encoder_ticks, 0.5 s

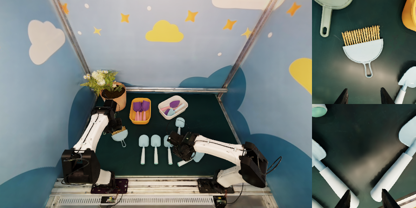R joints 56 85 55 -56 5 90, 160 -112 64, 10 -3 -100, -58 -82 -3, 44. L joints 0 83 72 -67 0 -20, 287 302 147, 19 0 -98, 30 -95 5, 43. Camera -116 70 872, 65 -3 -76, 0 -100 3
2681,3018,2672,1408,2106,3069,44,2049,2995,2865,1288,2052,1825,43

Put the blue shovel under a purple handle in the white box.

2622,2934,2602,1373,2056,3260,44,2049,2995,2865,1288,2052,1825,44
